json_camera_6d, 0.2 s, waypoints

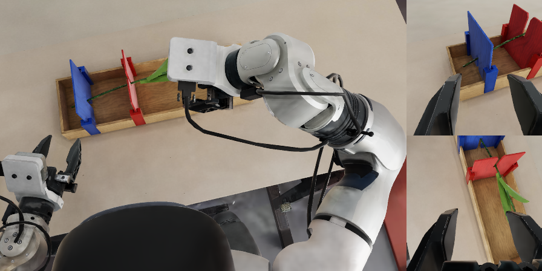R -19 -70 533, -59 9 80, 3 -99 14, 48. L -233 12 595, 9 -81 58, 99 11 -1, 43. Camera 682, 0 -29 -96
{"right": {"position": [-0.019, -0.070, 0.533], "rotation": [-0.808, -0.109, -0.579, 0.033, -0.990, 0.140], "gripper": 0.048}, "left": {"position": [-0.233, 0.012, 0.595], "rotation": [0.061, -0.577, -0.815, 0.994, 0.112, -0.005], "gripper": 0.043}}

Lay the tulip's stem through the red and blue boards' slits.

{"right": {"position": [-0.019, -0.070, 0.533], "rotation": [-0.808, -0.109, -0.579, 0.033, -0.989, 0.141], "gripper": 0.048}, "left": {"position": [-0.236, 0.006, 0.582], "rotation": [0.052, -0.543, -0.838, 0.989, 0.147, -0.034], "gripper": 0.045}}
